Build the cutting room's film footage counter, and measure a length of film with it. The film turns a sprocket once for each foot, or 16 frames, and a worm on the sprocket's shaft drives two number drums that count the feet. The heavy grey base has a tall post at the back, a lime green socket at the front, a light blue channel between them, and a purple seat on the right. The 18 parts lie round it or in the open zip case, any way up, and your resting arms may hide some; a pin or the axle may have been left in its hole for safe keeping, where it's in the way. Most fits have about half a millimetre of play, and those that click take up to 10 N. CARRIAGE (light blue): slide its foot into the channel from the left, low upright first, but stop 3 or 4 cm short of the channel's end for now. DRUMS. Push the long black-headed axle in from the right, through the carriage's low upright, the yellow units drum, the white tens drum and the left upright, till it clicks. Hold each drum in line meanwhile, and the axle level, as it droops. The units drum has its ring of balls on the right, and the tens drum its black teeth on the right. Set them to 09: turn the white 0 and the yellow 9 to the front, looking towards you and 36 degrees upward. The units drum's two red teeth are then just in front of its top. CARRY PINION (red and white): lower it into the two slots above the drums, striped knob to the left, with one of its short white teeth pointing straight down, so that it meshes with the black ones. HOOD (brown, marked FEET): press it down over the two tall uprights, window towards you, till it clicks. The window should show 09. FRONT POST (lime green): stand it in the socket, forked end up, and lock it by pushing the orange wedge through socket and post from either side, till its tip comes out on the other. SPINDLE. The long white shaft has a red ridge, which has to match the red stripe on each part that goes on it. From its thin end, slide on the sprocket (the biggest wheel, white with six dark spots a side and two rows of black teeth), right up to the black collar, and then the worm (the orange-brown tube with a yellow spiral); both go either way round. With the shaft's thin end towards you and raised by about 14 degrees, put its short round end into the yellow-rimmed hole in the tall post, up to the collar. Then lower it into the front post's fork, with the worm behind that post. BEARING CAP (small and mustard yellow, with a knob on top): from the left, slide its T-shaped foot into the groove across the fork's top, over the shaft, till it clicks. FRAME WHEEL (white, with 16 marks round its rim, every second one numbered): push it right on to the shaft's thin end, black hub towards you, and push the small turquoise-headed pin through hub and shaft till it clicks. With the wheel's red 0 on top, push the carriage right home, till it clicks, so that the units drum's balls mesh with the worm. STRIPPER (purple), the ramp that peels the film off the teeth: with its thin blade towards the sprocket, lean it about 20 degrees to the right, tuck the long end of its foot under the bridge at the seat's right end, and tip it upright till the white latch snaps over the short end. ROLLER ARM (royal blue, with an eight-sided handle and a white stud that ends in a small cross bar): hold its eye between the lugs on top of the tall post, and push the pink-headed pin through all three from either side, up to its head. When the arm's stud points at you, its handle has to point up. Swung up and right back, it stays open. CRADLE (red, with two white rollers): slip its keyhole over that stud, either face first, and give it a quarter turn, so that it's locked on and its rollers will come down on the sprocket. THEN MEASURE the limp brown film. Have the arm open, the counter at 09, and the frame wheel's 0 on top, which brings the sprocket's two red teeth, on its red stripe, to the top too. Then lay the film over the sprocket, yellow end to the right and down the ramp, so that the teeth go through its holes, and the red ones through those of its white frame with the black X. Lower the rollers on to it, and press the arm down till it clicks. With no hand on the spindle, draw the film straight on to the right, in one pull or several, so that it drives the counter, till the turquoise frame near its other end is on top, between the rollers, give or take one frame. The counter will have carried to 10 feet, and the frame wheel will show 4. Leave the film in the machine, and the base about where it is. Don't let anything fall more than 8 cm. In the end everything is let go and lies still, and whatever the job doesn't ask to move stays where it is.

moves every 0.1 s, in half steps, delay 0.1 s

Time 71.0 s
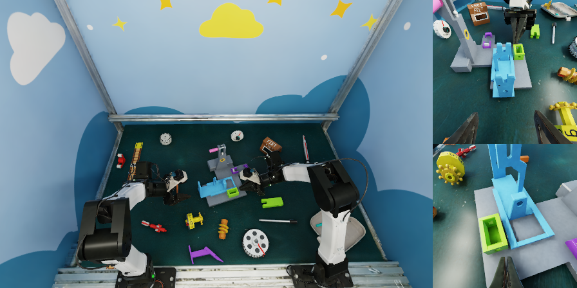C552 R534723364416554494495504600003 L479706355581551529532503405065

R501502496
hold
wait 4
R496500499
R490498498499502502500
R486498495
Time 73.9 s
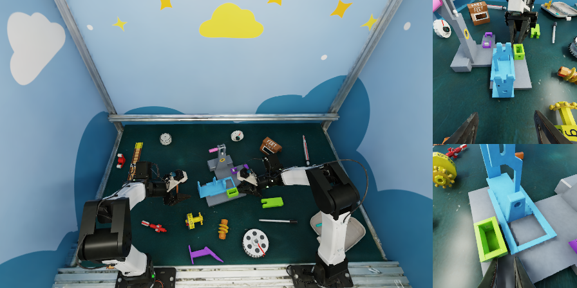C552 R533724367417556502503502600039 L479706355581551529532503405065

R496502461489480505500
R497500459487480505500
R497500459487480505500
R496498461485482507500
R494492471490482508500
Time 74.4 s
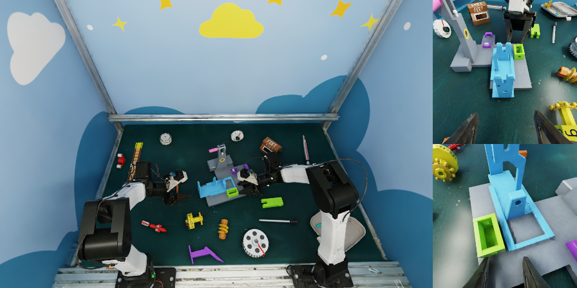C552 R533724365418557496496502600040 L479706355581551529532503405065

R493492475491484509500
R494490477491484509500
R493490478493484510500
R494490481494486508500
R495488489497486508500
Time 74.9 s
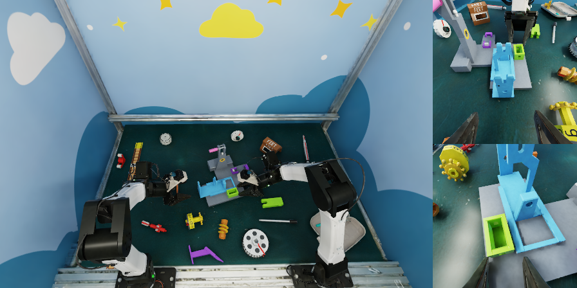C552 R533724362418555489489504599041 L479706355581551529532503405065

R496488495500488507500
R497488498501488506500
R498486499503488507500
R499486502503488507500
R499486502503490507500
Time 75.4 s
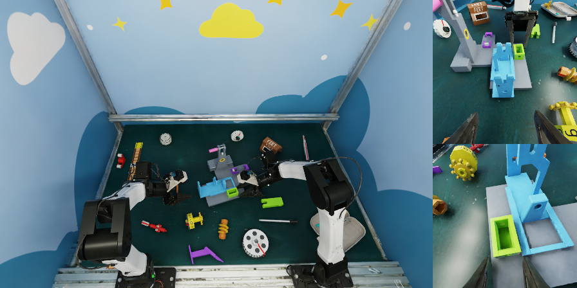C552 R533724361418555483483505598041 L479706355581551529532503405065

R499484502504490508500
R499484504504490508500
R498482506504490508500
R498482506503490510500
R498480506503490510500
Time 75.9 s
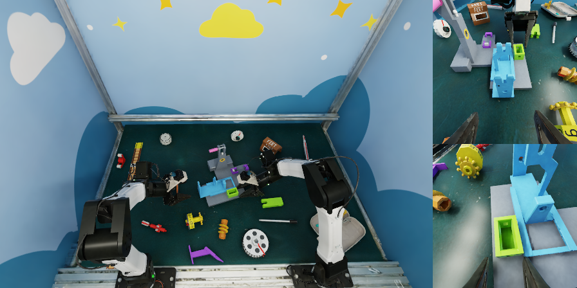C552 R533724361419556480478504597041 L479706355581551529532503405065

R499480504503490510500
R498480506503490510500
R499480504503490510500
R499480504503490510500
R499480504503492510500
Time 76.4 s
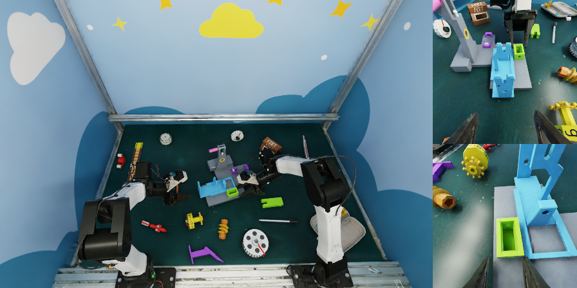C552 R533723361420555475472502596041 L479706355581551529532503405065

R499480504503492510500
R501480506503492510500
R499480509503492510500
R499480512503494510500
R499480512503496510500
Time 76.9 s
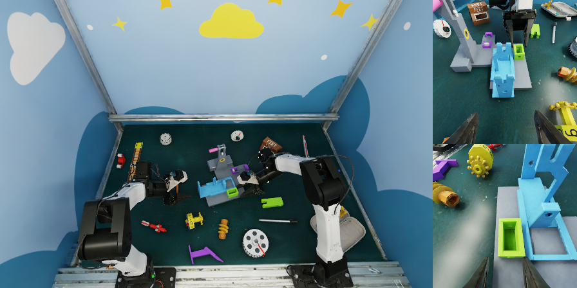C552 R533723361421555472468501595041 L479706355581551529532503405065

R498480510503498510500
R498480510501498508500
R498480510501500508500
R498480510501500508500
R500484507501500508500
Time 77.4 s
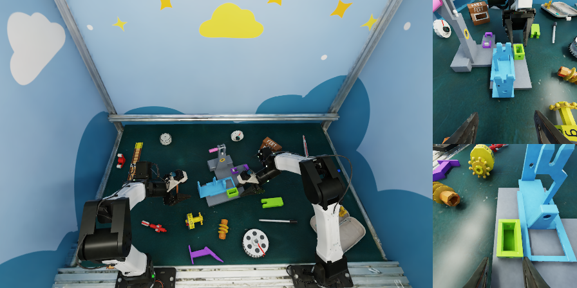C552 R533722361421554472466500594041 L479706355581551529532503405065

R501488506
R502494504
hold
hold
R493502503498502499500
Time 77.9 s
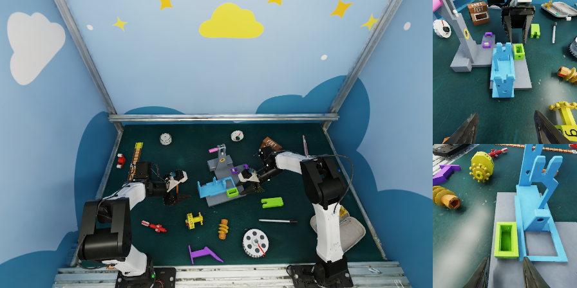C552 R533721362419552472466498594041 L479706355581551529532503405065

R485502504498504499500
R479502502
R474504499
R472504495
R471504489
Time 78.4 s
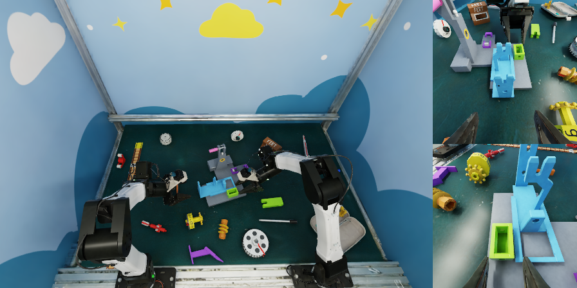C552 R531721363419552474468499595041 L479706355581551529532503405065

R476504488
R479504488
R480504486
R482502485501498498500
R485500487
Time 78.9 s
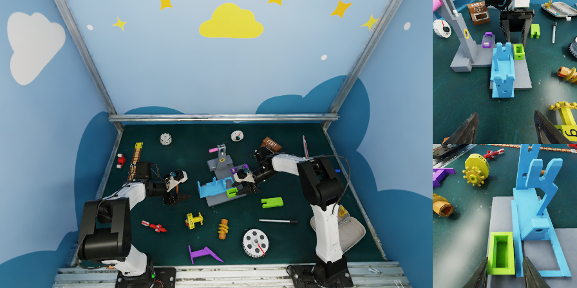C552 R528722361419552473468500595041 L479706355581551529532503405065

R489496492
R492496494
R492496494
R492496494
R493496495
R493496495
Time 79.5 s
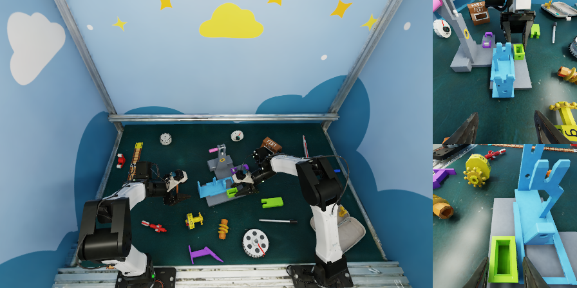C552 R527722360419552472468500595041 L479706355581551529532503405065

R497494498
R500496500
R502496501
R502496504
hold
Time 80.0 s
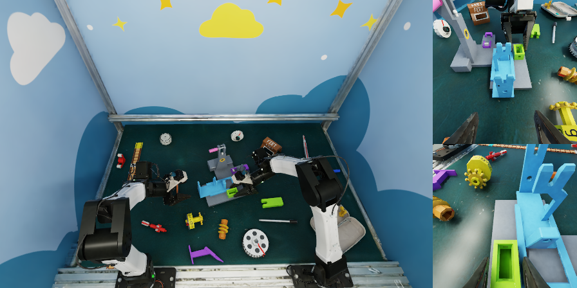C552 R526721360419551472467499595041 L479706355581551529532503405065

hold
hold
hold
R502500501500500500460
R500500500500500500460
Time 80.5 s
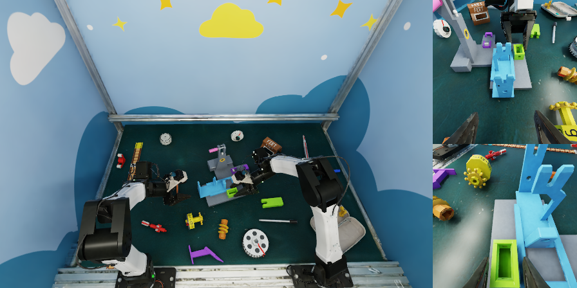C552 R526721360419552472467500595028 L479706356581551529532503405065

R500500500500500500472
R499500502500500500472
R499500502500500500472
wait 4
R499500502502502501490
R498500503
R496500502
R496500499500504500490
R496500499
R493500500
R493500500
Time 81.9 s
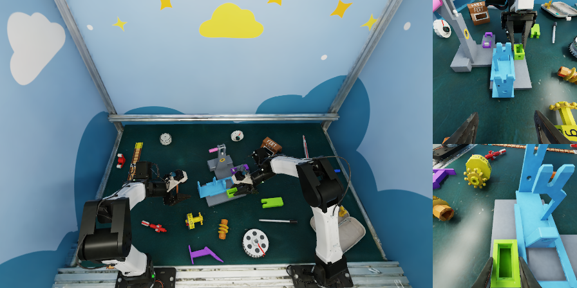C552 R526721360419552473468499595029 L479706356581551529532503405065

R491500499498504499490
R490500498
R490500498498506499490
R490500498498506499490
R490502498
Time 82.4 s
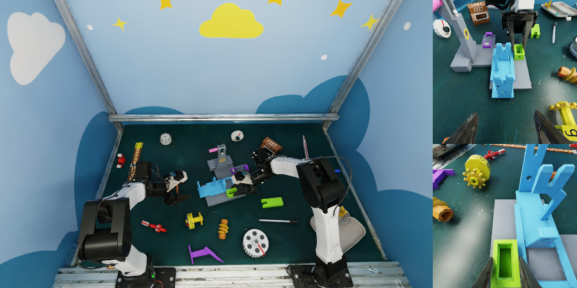C552 R526721360419552474469499595029 L479706356581551529532503405065

R490500498
R490500498
R488500496498504499490
R488500496
R486500495498506499490
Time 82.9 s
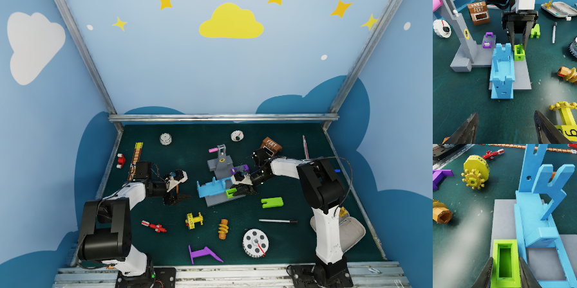C552 R525721359418552476470499596029 L479706356581551529532503405065

R486500495
R486500495
R486500495
R486500495496504499490
R486500495
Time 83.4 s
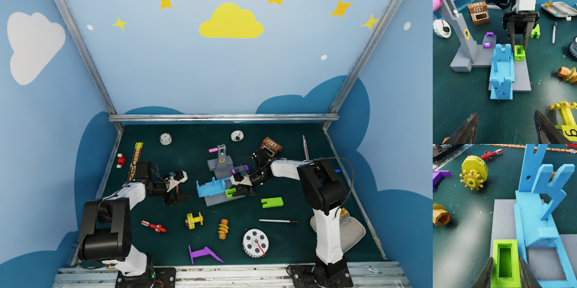C552 R525721359418553477472499596029 L479706356581551529532503405065

R485500494
R485500494497504500490
R485500494
R485500494
R485500494497504500490
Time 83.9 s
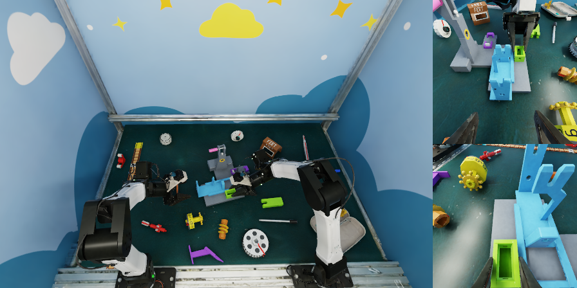C552 R524721359418553478473499596029 L479706356581551529532503405065

R483500493
R485502494
R485500494497504500490
R485500494
R485500494
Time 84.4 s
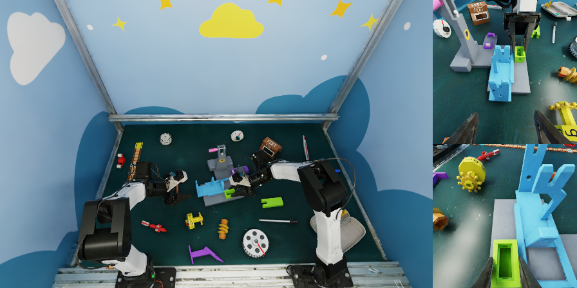C552 R523721358418553480475499597029 L479706356581551529532503405065

R485500494
R485500494497502500490
R485500494
R483500493497504500490
R483500493
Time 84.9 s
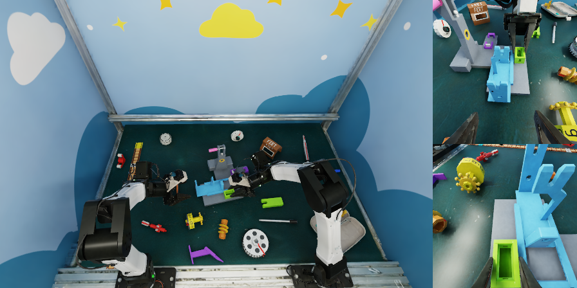C552 R523721358417553481476499597029 L479706356581551529532503405065

R483500493
R485500494
R485500494
R483500493497502500490
R483500493
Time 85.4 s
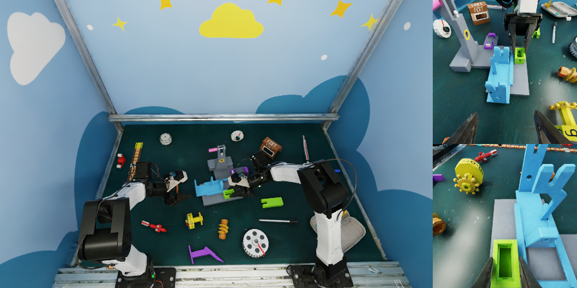C552 R522721358417553482478499597029 L479706356581551529532503405065

R482500490
R484502488
R484502488
R485502490
R487502491
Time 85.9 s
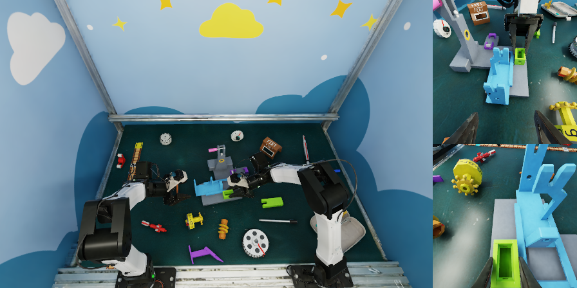C552 R521721358417553483479499598029 L479706356581551529532503405065

R487502491
R487502491
R487502491
R487502491
R487502491
R487500491
R487502491
R487502491
R487500491
R489502492
R486500492497500500490
R484498491
R481498492497502500490
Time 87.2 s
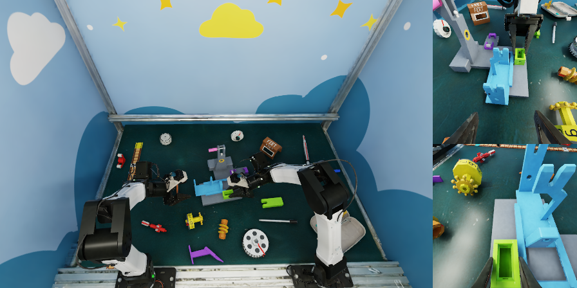C552 R521721358417553483479499598029 L479706356581551529532503405065

R481498489
R481498489
R481498489
R481498489498500503490
R479498488
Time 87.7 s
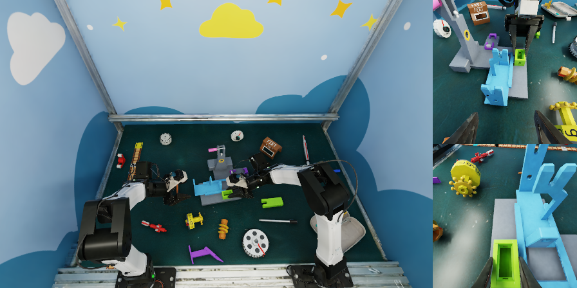C552 R520721358417554485481499598029 L479706356581551529532503405065

R478498487
R478500487
R478500487498500503490
R478498487
R476500486
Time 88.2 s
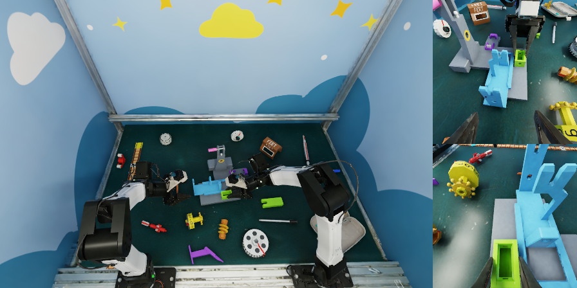C552 R519721357417554486483499599029 L479706356581551529532503405065

R476498486
R477500484
R477500481
R477500481
R478500482498496503490
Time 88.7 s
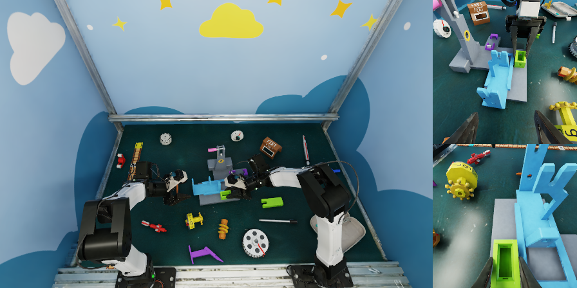C552 R519721357417554488484499599029 L479706356581551529532503405065

R480500483498494503490
R480500483498494503490
R480500483498494503490
R480500483498494503490
R480500483498494503490
R480500483498494503490
R480500483498494503490
R480500483498494503490
R480500483498494503490
R480500483498494503490
R480500483498494503490
R485500487
R490500490499496502490
R493500495499498502490
R498500499500500500490
hold
R497500498500500500514
R497500498500500500513
R497502498500500500512
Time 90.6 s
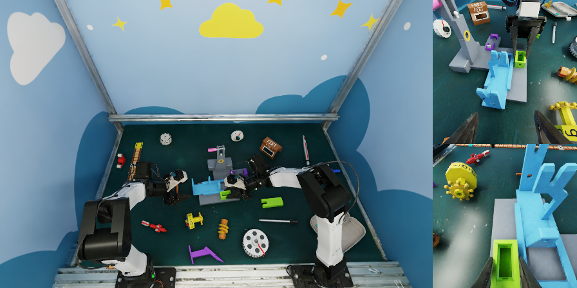C552 R518721356417554487485500599040 L479706356581551529532503405065

R503502502
R508502506
R509502504
R508502503
R506502502
R505500503
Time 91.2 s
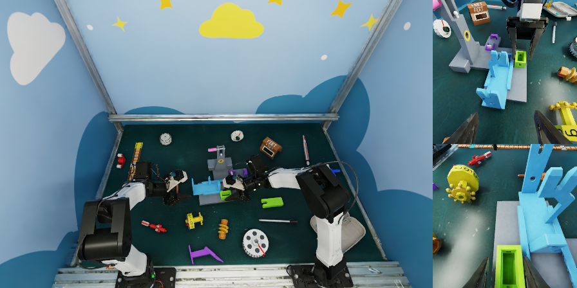C552 R517721356417554487484500599041 L479706356581551529532503405065

R505500503
R503500502
hold
hold
hold
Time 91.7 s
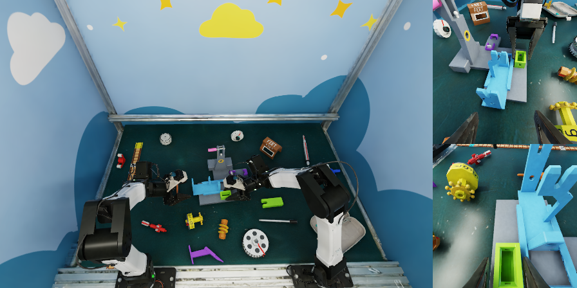C552 R518722356417554487484499599041 L479706356581551529532503405065

R514492500498498499500
R528482498497498498500
R536474501
R532466503
R530468496498498499500
R527470492
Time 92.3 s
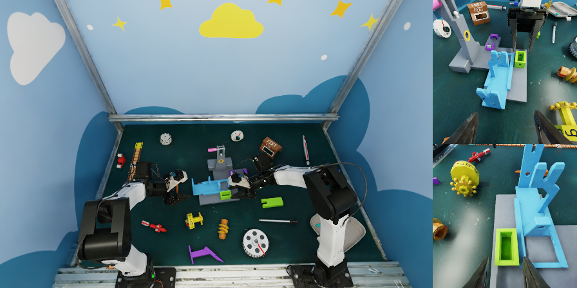C552 R525718357418556488485499599041 L479706356581551529532503405065

R543472484500498497491
R560478474499498494491
R575488463496500492494
R583498456494500491500
R582504453494500491500
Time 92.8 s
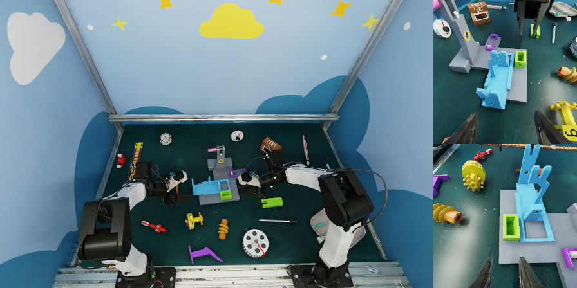C552 R536713355419558492487497599032 L479706356581551529532503405065

R581508452494500491500
R581508452494502491500
R574508454494502491500
R575510453494502491500
R576510451494500491500
